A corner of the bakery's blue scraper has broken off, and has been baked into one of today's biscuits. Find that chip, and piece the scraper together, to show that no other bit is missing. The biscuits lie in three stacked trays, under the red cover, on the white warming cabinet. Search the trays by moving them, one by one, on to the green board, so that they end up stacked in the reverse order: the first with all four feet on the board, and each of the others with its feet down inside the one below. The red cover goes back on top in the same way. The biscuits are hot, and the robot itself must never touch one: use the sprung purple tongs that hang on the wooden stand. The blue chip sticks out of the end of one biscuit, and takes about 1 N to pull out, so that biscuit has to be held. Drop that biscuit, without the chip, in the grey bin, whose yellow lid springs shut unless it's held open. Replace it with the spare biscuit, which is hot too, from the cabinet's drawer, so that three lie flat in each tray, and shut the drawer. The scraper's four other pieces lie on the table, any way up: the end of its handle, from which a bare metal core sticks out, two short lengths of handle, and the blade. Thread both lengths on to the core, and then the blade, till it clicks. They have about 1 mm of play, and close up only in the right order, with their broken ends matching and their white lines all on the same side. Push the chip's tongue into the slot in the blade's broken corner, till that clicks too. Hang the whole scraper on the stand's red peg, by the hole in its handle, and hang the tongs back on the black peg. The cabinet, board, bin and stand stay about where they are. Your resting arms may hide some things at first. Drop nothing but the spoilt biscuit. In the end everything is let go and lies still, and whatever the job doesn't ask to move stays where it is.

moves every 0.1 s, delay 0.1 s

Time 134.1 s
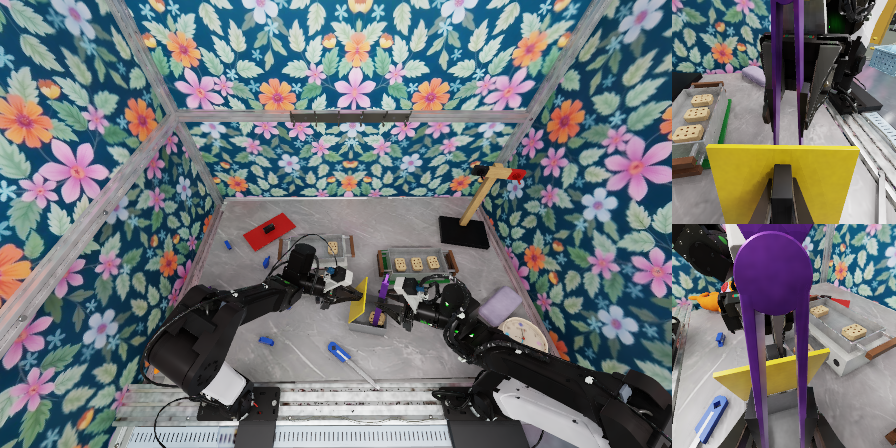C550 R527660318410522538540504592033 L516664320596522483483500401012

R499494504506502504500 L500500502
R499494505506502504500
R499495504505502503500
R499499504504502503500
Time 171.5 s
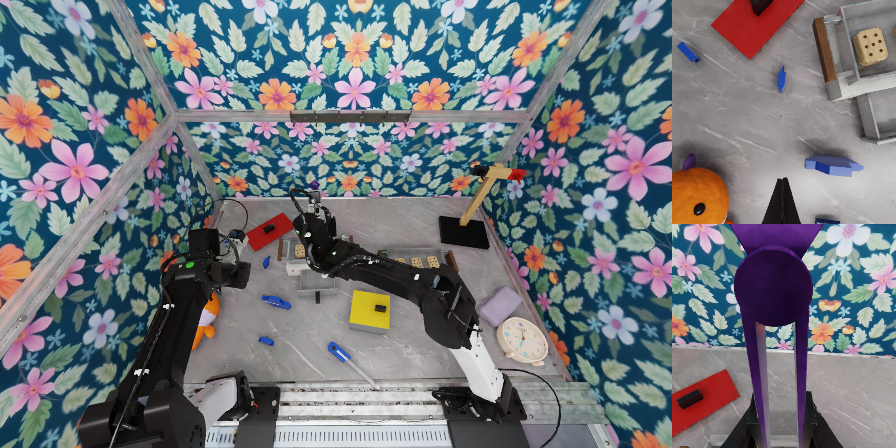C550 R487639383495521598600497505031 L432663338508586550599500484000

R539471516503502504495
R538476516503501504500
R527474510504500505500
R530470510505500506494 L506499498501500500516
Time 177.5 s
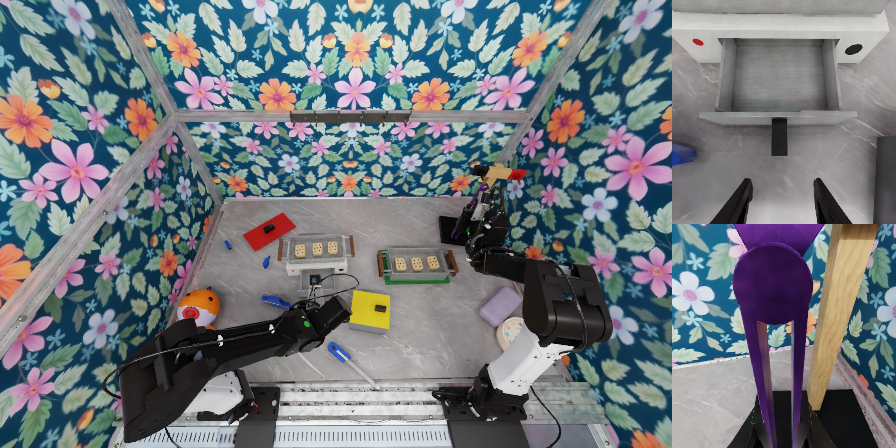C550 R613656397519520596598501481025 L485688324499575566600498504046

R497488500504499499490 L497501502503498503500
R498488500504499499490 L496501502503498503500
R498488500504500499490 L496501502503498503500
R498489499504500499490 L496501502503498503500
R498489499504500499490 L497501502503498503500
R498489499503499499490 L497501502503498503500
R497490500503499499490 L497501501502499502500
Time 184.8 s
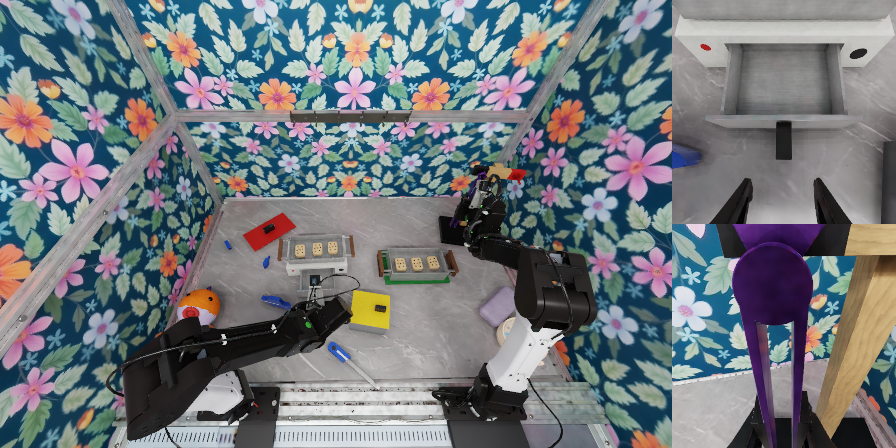C550 R614653407517518597598501482025 L485688324496574567600501505046

R500504501
R500504501
R500504501
R501504501
R500504501
R500504501
R500504501
R500503500
R500503500
R500503500
R500503500
R500503500
R500503500
R501503500
R500502500
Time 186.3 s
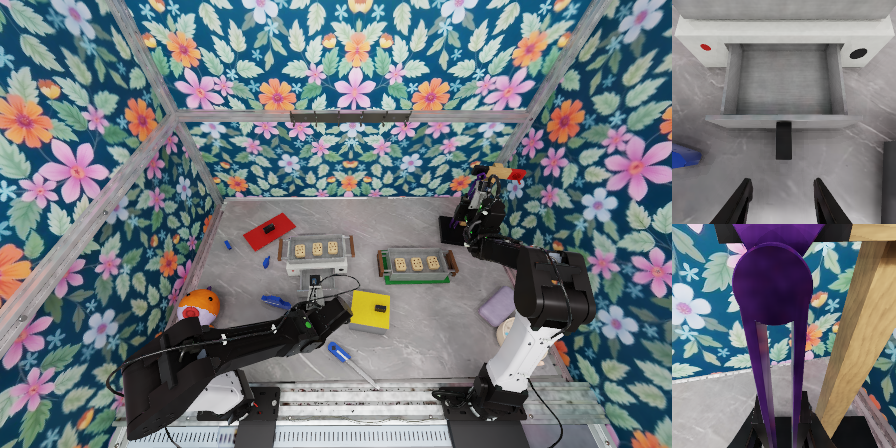C550 R614654408517519597598501482025 L485688324496574567600501505046

hold
hold
hold
R500500500500500500538
R500500500500500500538
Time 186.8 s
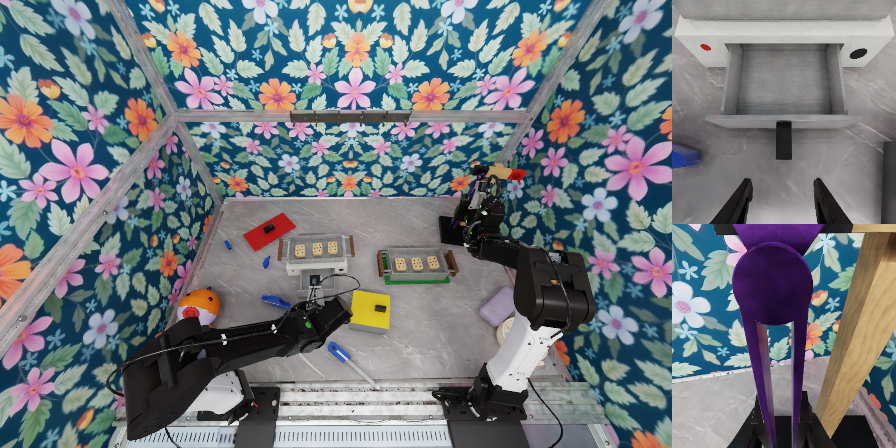C550 R614655408517519597598501482032 L485688324496574567600501505046

R500500500500500500523
hold
hold
hold
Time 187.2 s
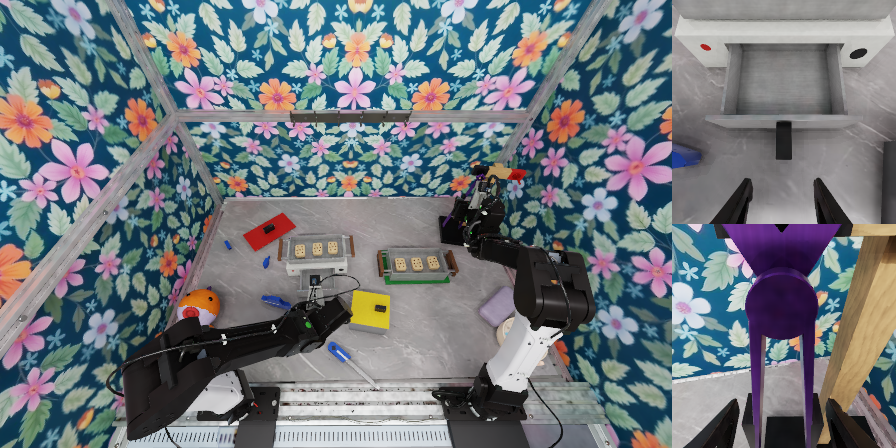C550 R614654408517519597598501482062 L485688324496574567600501505046

R498501490 L501504504
R495501481 L502509509
R493502471 L502512513
R491497466 L502513517
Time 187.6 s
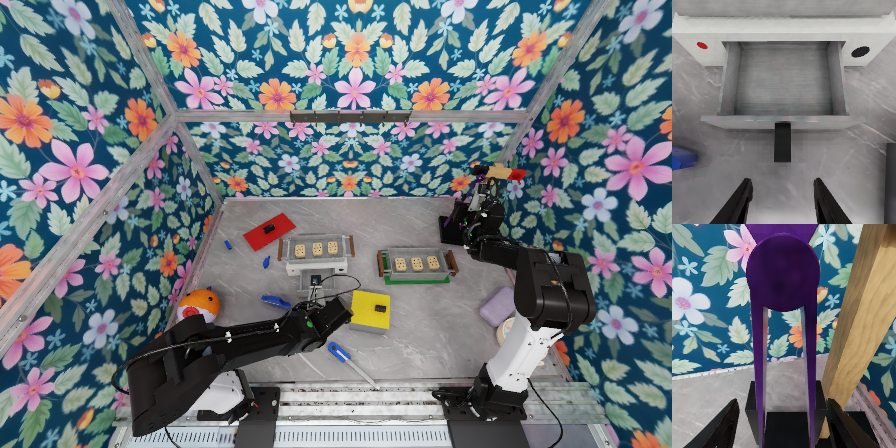C550 R614657405517521596598501482062 L485690325495574567600502505046

R489488466502499500500 L502512518
R489485467503498500500 L504512519501503498500
R492488476503499500500 L505510520502503497500
R495492486 L506507521503504497500
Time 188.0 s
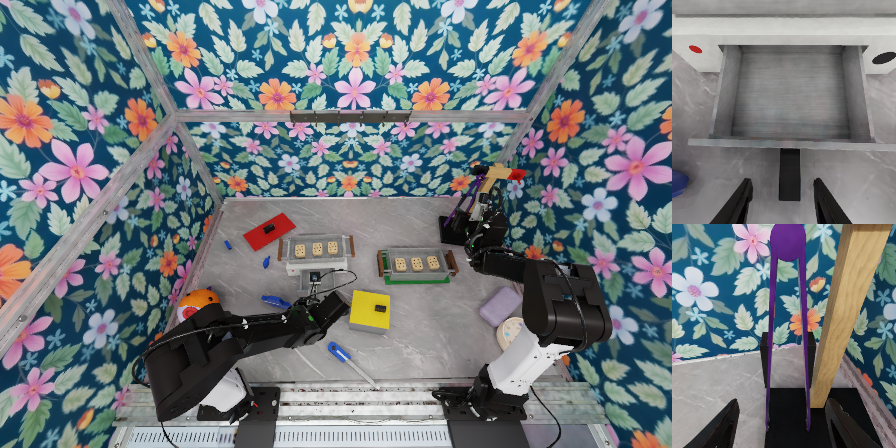C550 R612656396517521596598501483062 L483694330493573568600503507046

R496495493 L507503523504503497500
R496498494 L507500525506503498500
R496498494 L506498526507503498500
R496499494 L506495528508503497500
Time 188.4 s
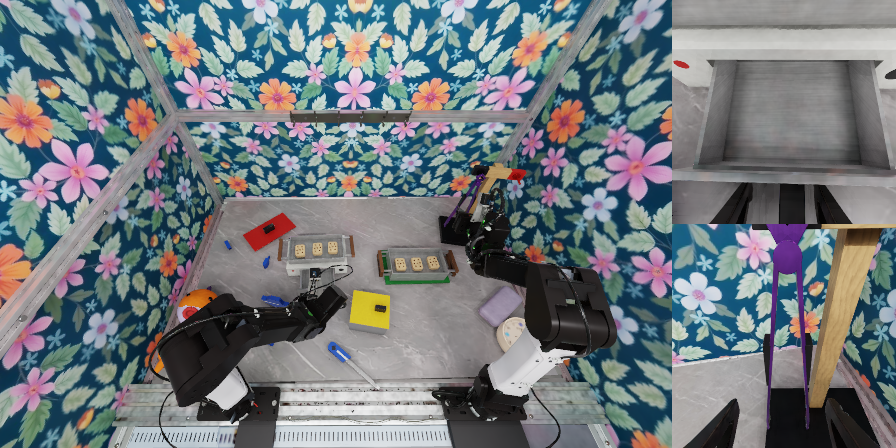C550 R612655395517520597599501483062 L483697336493572570600503507046

R496499494 L506493530509502497500
R496499494 L506493530509502497500
R496499494 L507493530510502498500
R496499494 L507491531510502497500
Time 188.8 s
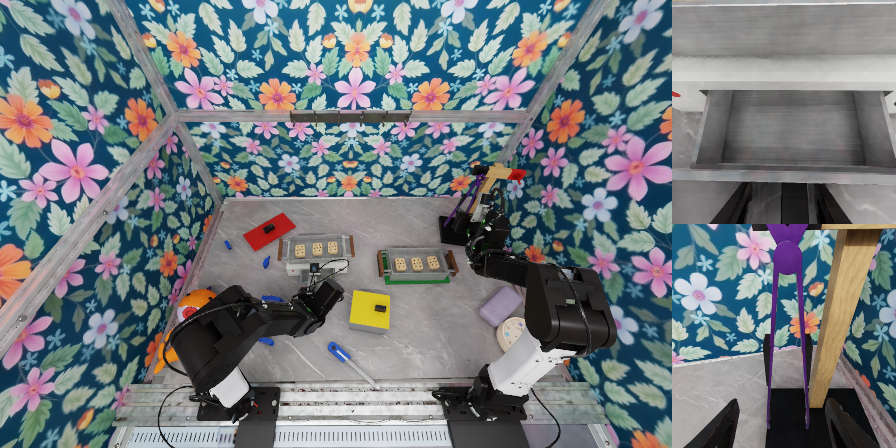C550 R611655395517520597599501483062 L482698342493568573600503506046

R497498494 L508489530510502497500
R498496496 L507487530510501497500
R499496498 L508486529509501497500
L508486527509501497500
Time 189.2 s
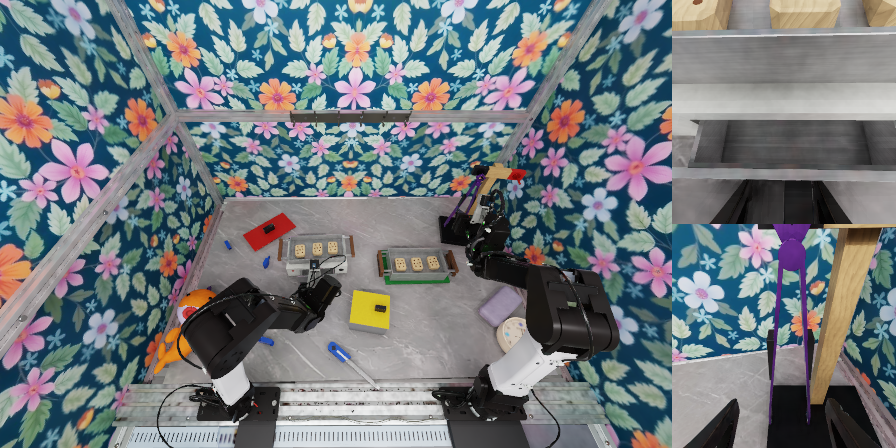C550 R611655393516520597599501483062 L481699348493564576600504506046

L508486526508501496500
L508486526508501496500
L507486523507501496500
L507487519506501496500
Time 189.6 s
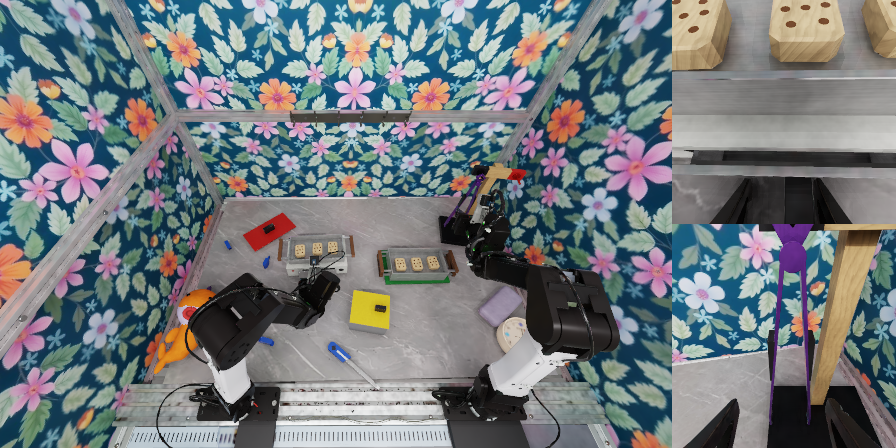C550 R611655393516520597599501483062 L481699352493561579600504506046

L507487515505501496500
L508488513505501496500
L508489507503501496500
L508489503503501496500
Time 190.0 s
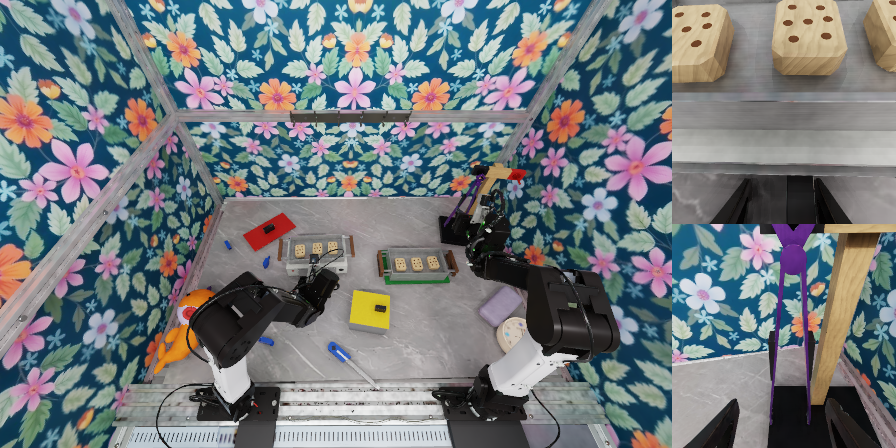C550 R610654393516519597599501483062 L481699353493561579600504507046

L507489501502501496500
L508490498502501496500
L508490496501501496500
L508490493501502497500
L507491492500502497500
L506492492
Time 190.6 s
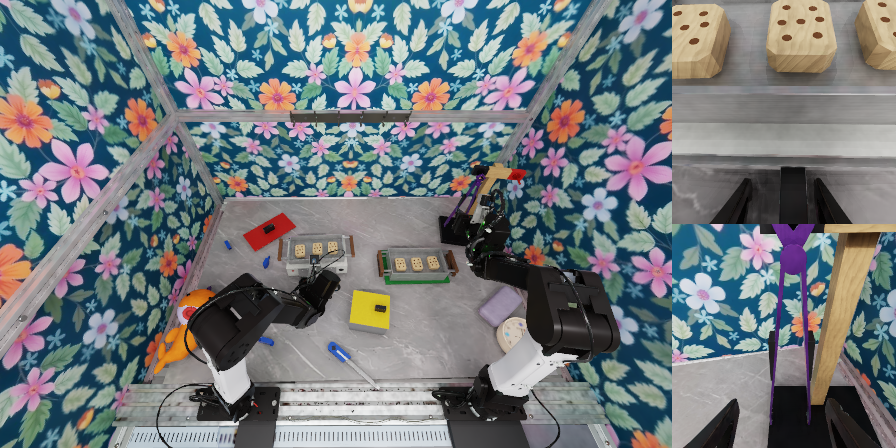C550 R610654393516519597599501483062 L482698352494561579600502506046

L505492496
L505492498
L504492499
L504492500
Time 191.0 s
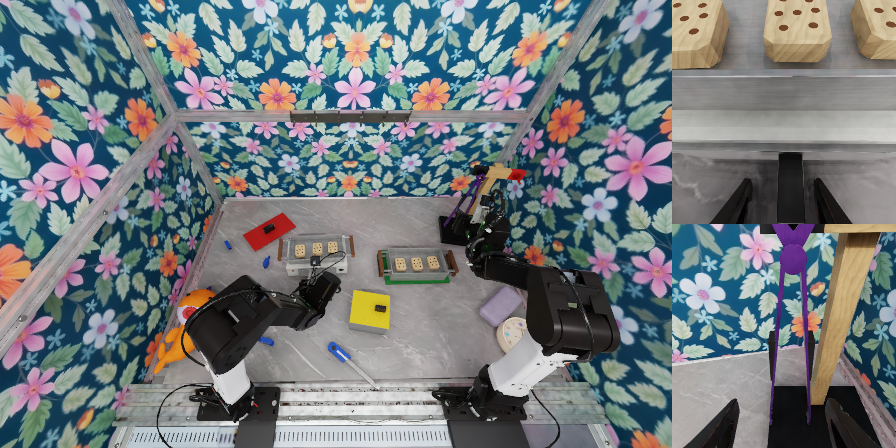C550 R610654393516519597599501483062 L482698351494562578600502506046

L504491500
L504491500
L504491500
L504492500
L504492500
L504493501
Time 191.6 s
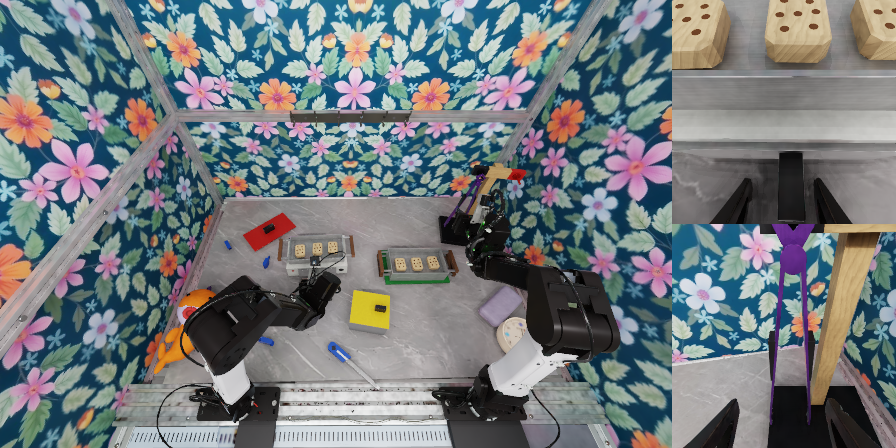C550 R610654393516519597599501483062 L482698351494562579600502506046

L504494500
L504495500
L504495500
L503495501
L503495501
L503494501
L503494501
L503495501
L503495501
L503495501
L503494501
L503494501
L503495501
L503496500
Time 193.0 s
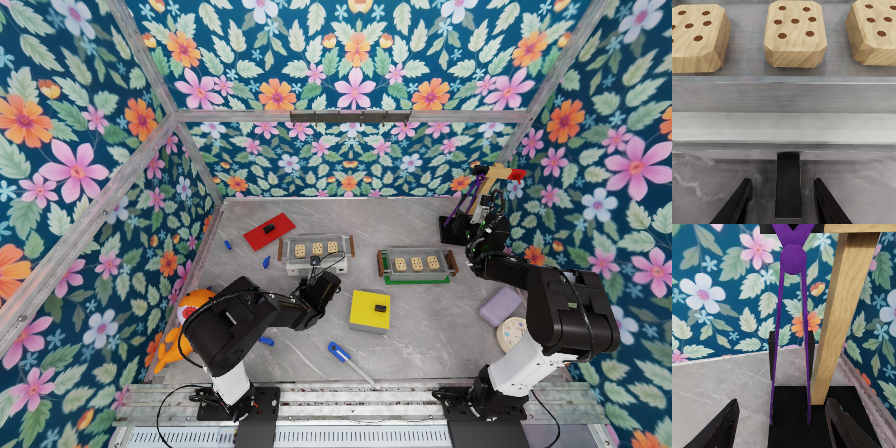C550 R610654393516519597599501483062 L482697351495561579600501506046

L502497500
L503497500
R486496496497499500487 L503489497
R472492492494498500487 L503481494
R464488490492498500492 L503476493
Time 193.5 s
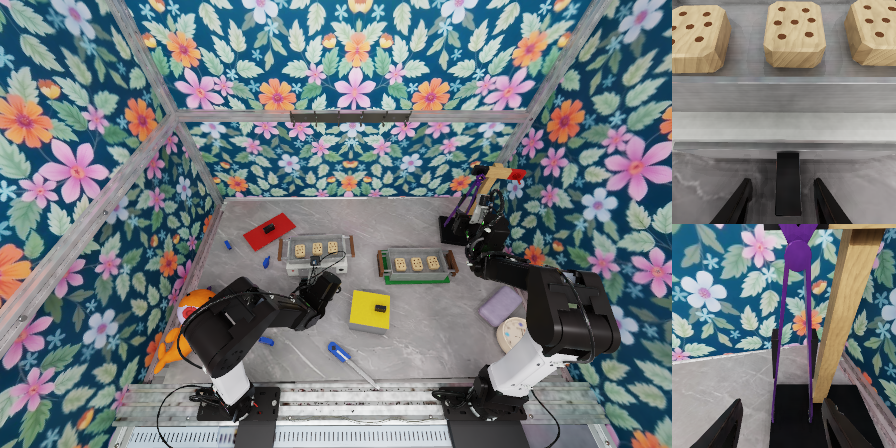C550 R608654393515521597599501485053 L483696350495561579600501505046

R463492488490499500492 L501475492
R467501488488501500493 L500478491
R467505489487501500500 L500478491
R479503493491502500500 L500483494
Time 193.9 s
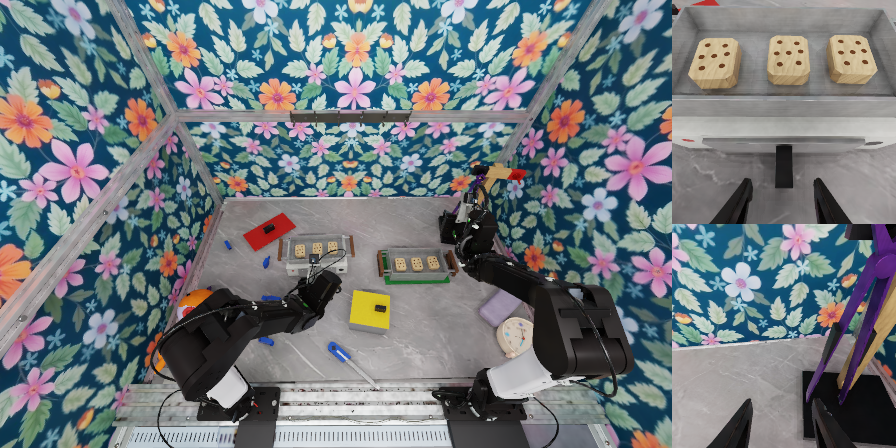C550 R593652388509530595600500491042 L483689347497561580600500505046

R479501493492503500494 L500480497
R477500492492503500494 L500477499
R467499491491502500500 L500472499500499500500
R475495494494502500500 L502475500
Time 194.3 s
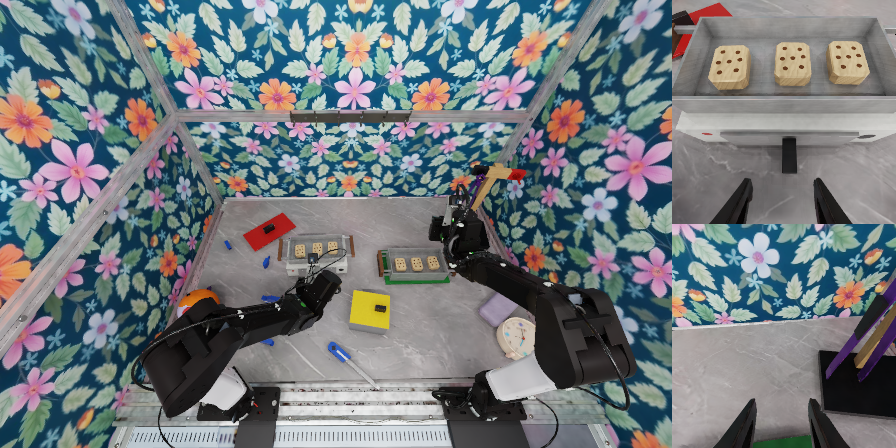C550 R582655385507540591600499493037 L482684345496562579600501505046

R478497494493503500494 L498478503499499500493
R477500493492503500494 L493481504497500500493
R468502491491502500500 L489478506497500500500
R475501494493501500500 L492480506
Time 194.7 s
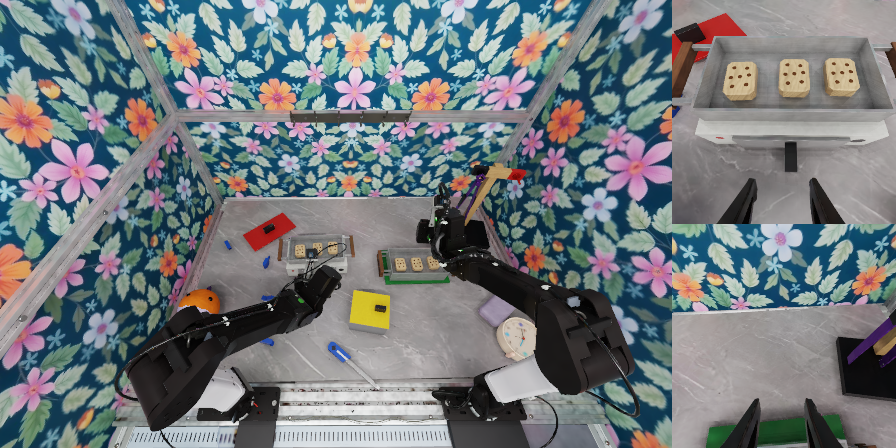C550 R571656382504547588600499495031 L481678345495562578600501506040

R477505494493502499500 L493484506497501499500
R476508494491503499500 L493488507496502499500
R468510493490502499500 L491488509495503499500
R474511496491502499500 L495487508497503499500
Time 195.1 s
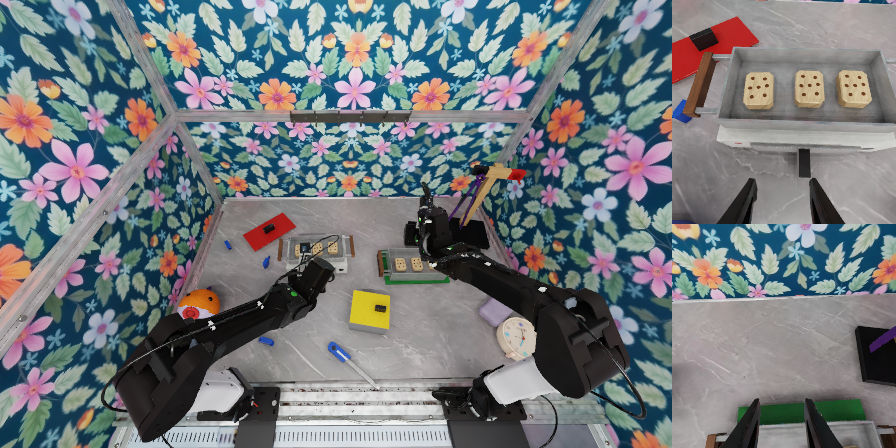C550 R560656379501553585600500498031 L477675347493565576600501508040

R477515495490502498500 L496487508497504499493
R476517494489503498500 L495489508497504499493
R467517493489502498500 L491488510496503498500
R474514495491502498500 L495488508497503498500
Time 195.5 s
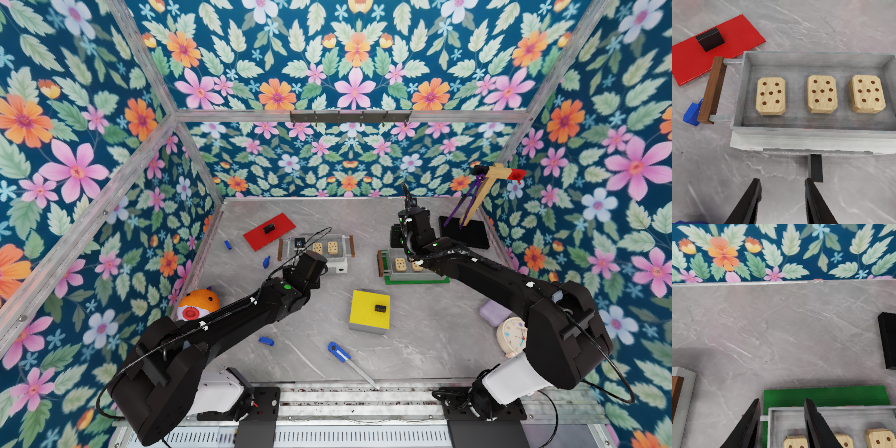C550 R549658376499561580600501500031 L473674348493568573600502508033

R476516494491502498500 L497488508498504498500
R476517495490502497500 L496489508497504498500
R467518494489501498500 L492489510497503498500
R474516495491501497500 L495488510498503498500
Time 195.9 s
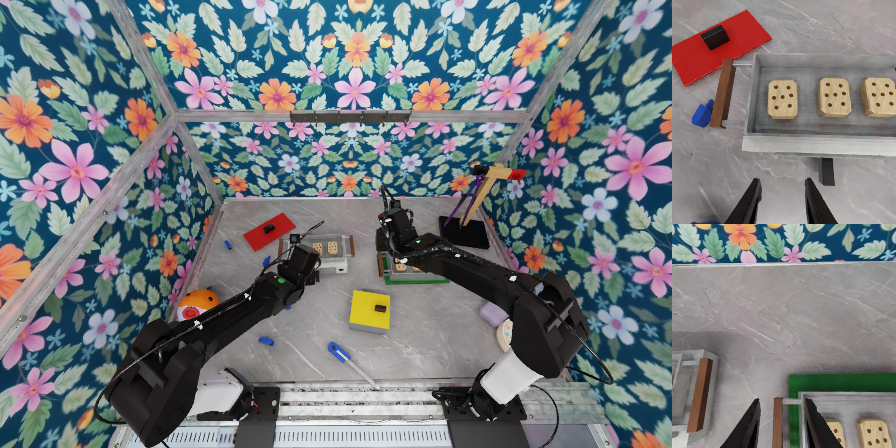C550 R539661373497567574600502503031 L469673350493571570600502508033

R476518494491502497500 L496489509498504498500
R475520494490502497500 L495491509497504498500
R467521495490501497500 L492491511497504498500
R475519496491501497500 L496491510498504498500
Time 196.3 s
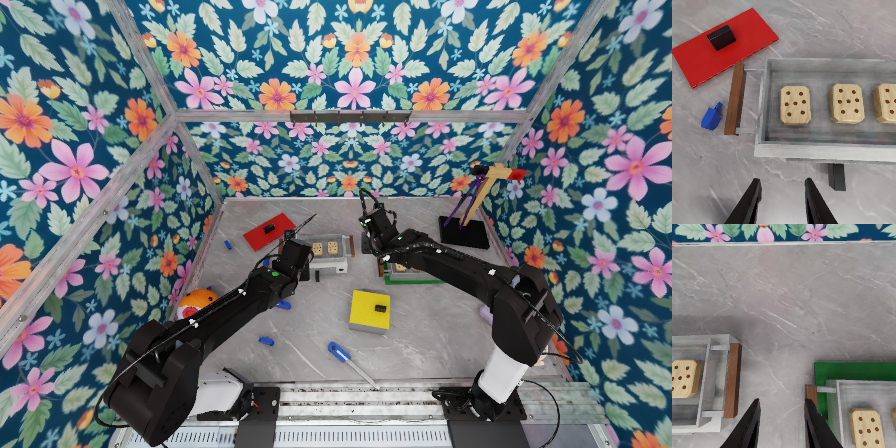C550 R528665371495573568600503504031 L465672352493573568600502508033

R477523496491501497500 L496493510498504498500
R476526498490501497500 L495495511497504498500
R468530500489499498500 L491495513496503498500
R475526498491499498500 L488497516495504499500
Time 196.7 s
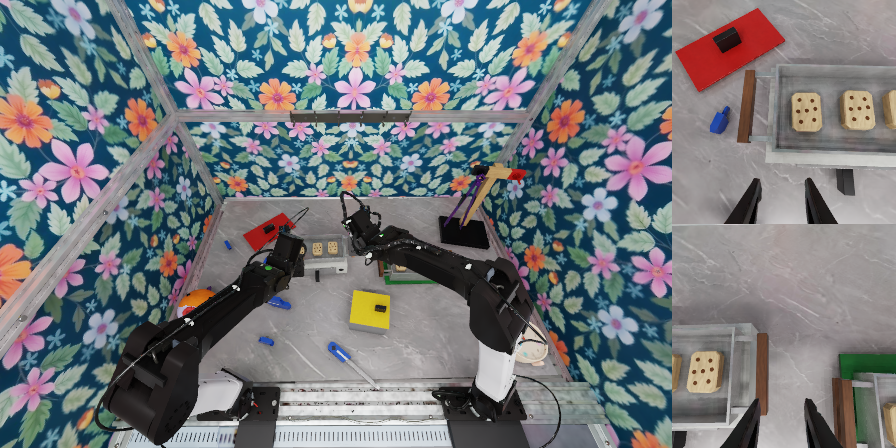C550 R518669370495578563600503505031 L462671354494575566600501508033

R489520497493500497500 L487500516494504499500
R500512498496501497500 L486503517493504499500
R501507501498501498500 L487505517494505498500
R501507502 L492504514495505498500
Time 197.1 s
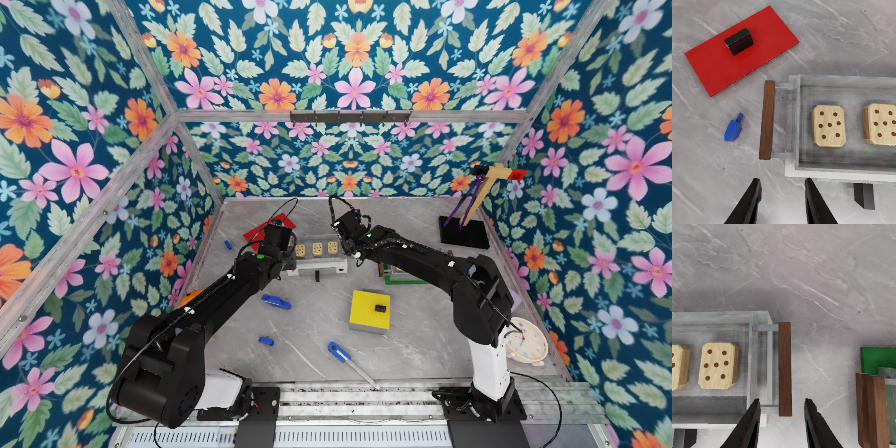C550 R513673369495581558600502506031 L455671358493578562600501509033

R501507502 L496504513496505498500
R501507502 L499503512497505498500
R501507502 L499503513498504498500
R501508502 L499503512499504499500
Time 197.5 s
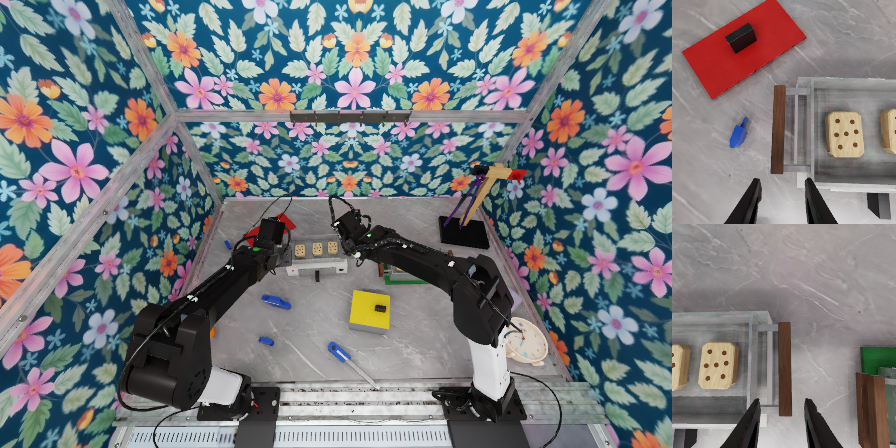C550 R513673369495581558600503506031 L452674361495581558600501507033

R500507502 L499502513499503499500
R501506502 L499501514500503498500
R500504502 L498500515500503498500
R500503503 L499500513500503498500
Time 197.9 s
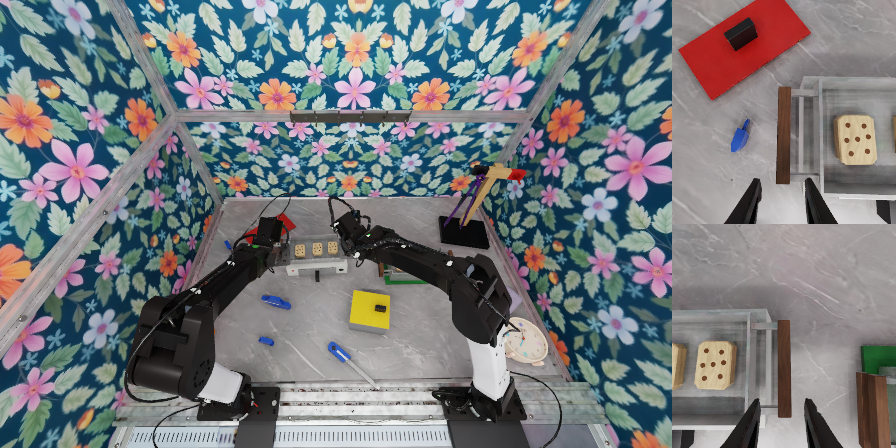C550 R513674369495582557600502506031 L451676362495582556600502507033

R500503503 L502498511501503498500
R501504502 L503496510501503498500
R501504502 L504496509502502498500
R501504502 L503496509502502498500
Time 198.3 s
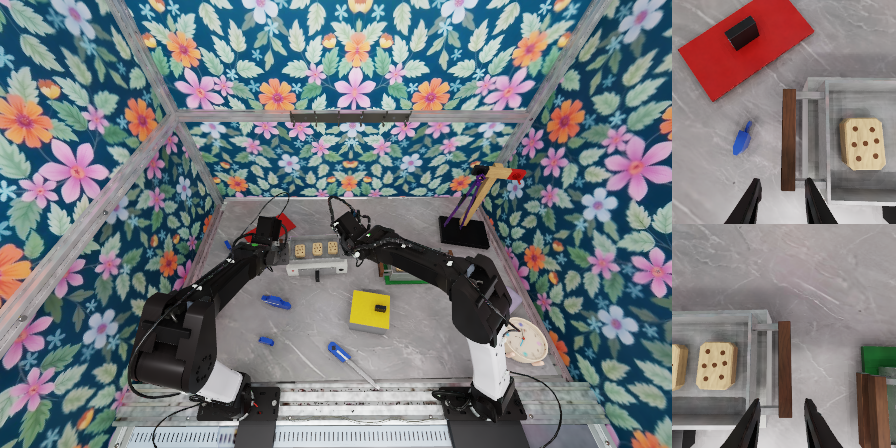C550 R513674369495582558600502506031 L450676363495583556600502506033

R501505502 L503496509502502498500
R501505502 L503496509502502498500
R501505502 L503496509502502498500
R501504502 L503496509502502498500
R501505502 L503496509502502498500
R501504502 L503496509502502498500
R501502502 L503496508
R501502502 L502496507
R501502502 L501498504
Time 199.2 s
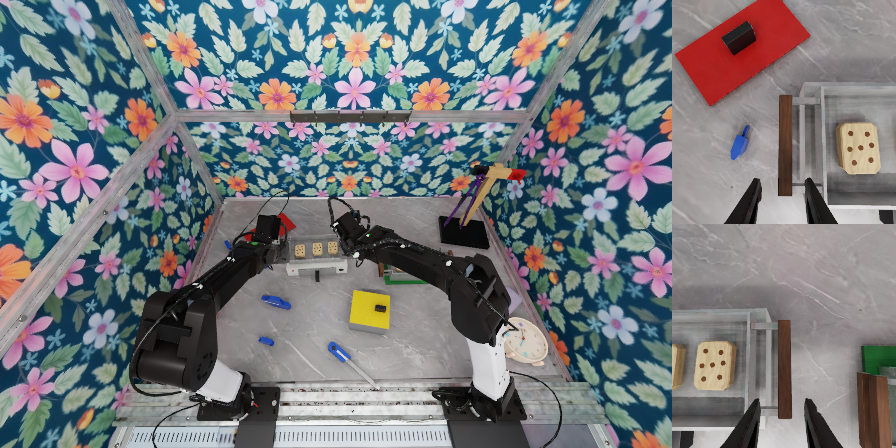C550 R513674369495582557600502506031 L451676364497583556600501505033

R501502502 L501499503
R501502502 L500499502
R501502502 L500499502
R501502502 L500499502
R501501502 L500499502
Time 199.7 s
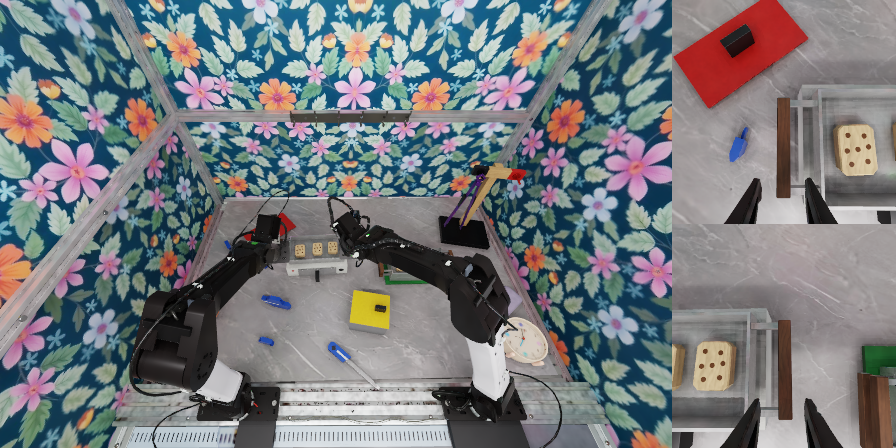C550 R513675369496582557600501506031 L451676364497582557600500505033

L500499502
L500499502
hold
hold
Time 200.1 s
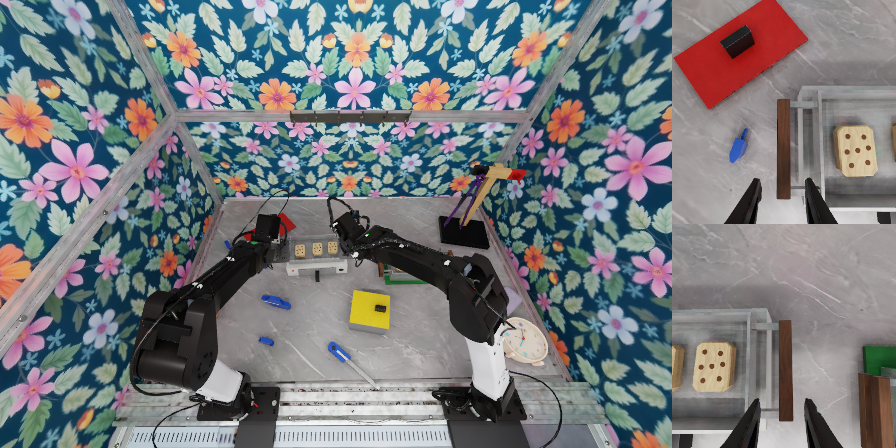C550 R513675369496582557600501506031 L451676365497582557600500505033

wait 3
R500505505 L500507505
R500510511 L501514511
R501514514 L500518514
R502514516 L500517514
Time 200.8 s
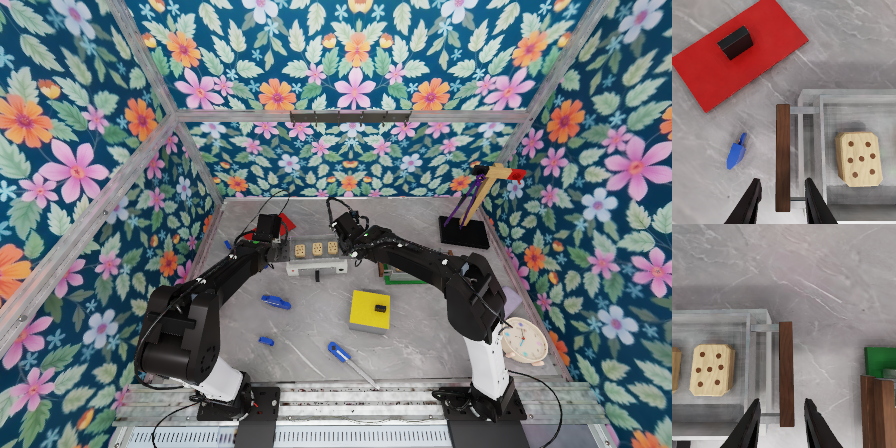C550 R513677370497582556600501505031 L451678367497582556600500505033

R500508512 L500509511
R497504511 L500505510
R495502509502499502500 L501504509
R495502509 L500506508
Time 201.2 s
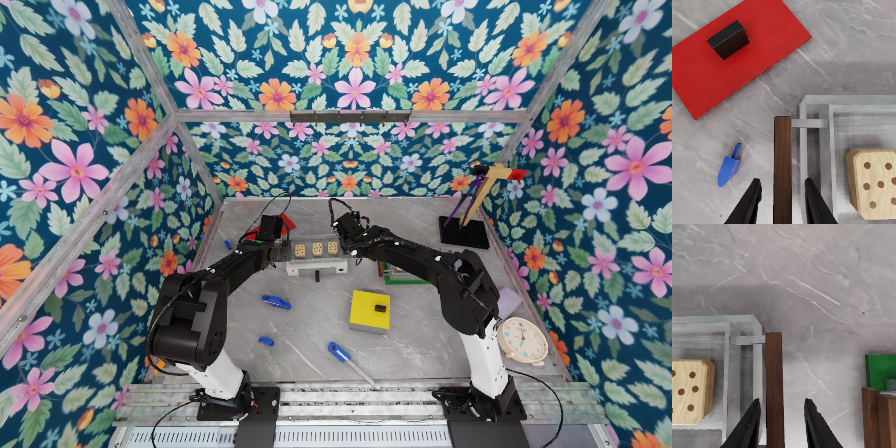C550 R515681373498583556600499504031 L451683370497583556600500505033

R497503507 L500506506
R498504507 L500503503
R498504508
R497506508 L500499501
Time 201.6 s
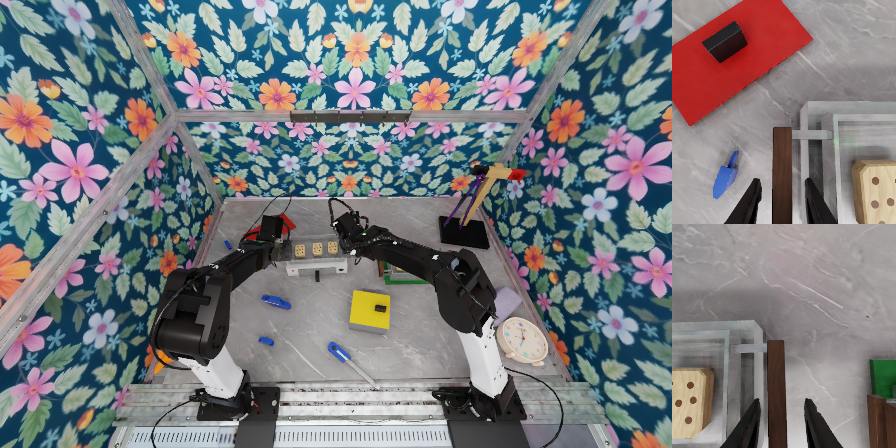C550 R514682375498582557600500504031 L451684371497582557600500505033

R497504507
R497502506
R498499505
R498498505
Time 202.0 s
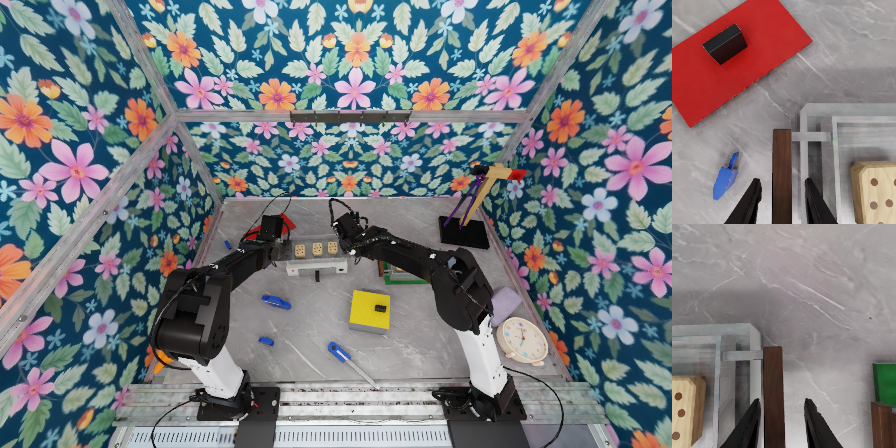C550 R514684376499583556600499504031 L451684372497582557600500505033

R498498504
R497498503
R497499502
R497499502
R497498502
R497499502
R497499502
R497499502
R497499502
R497499502
R497499502
R498499502
